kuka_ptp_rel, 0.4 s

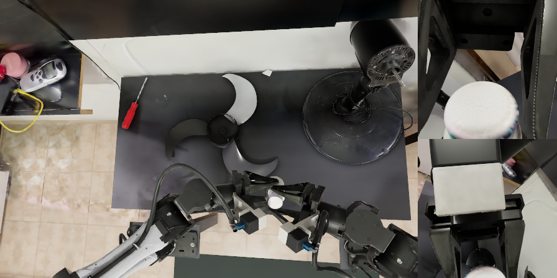R joints 56 48 35 0 -15 -39, 140 -13 366, 29 93 -22, 82 -12 56, 49. L joints -49 60 32 14 32 43, 160 -8 330, 15 -96 -22, -82 0 -57, 43. Camera 147 0 1081, 17 18 -97, 3 -98 -18

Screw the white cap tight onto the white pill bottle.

R: PTP_REL {A1 0.13, A2 0.69, A3 0.17, A4 -0.06, A5 0.09, A6 0.05}
R: GRIP(43.6)
L: GRIP(0.0)
